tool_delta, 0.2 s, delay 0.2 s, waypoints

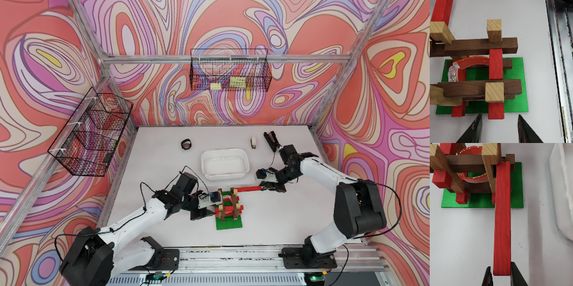R 210 775 385, -64 77 -7, -9 1 100, 15. L -11 769 283, 72 69 5, 6 1 -100, 33. Camera 885, 0 77 64, 100 0 0

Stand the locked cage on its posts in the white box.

R500495498498500500485 L495496513502498498501
